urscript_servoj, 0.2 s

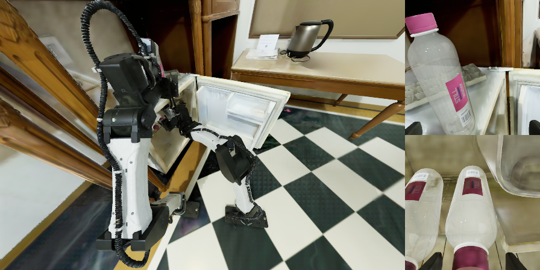R joints 46 115 96 9 -21 -3, 382 311 301, 38 91 -17, 92 -39 -1, 55. L joints 6 67 108 -41 0 10, 306 200 567, 99 10 -2, 10 -98 -17, 94. Camera -91 -4 722, 65 12 -75, 12 -99 -6
servoj([0.7950, 2.0003, 1.6758, 0.1490, -0.3670, -0.0558]) # right
rq_move(106) # right
servoj([0.1020, 1.1719, 1.8765, -0.7231, 0.0043, 0.1712]) # left
rq_move(1) # left

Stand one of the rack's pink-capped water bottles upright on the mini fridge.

servoj([0.7950, 2.0004, 1.6758, 0.1474, -0.3661, -0.0556]) # right
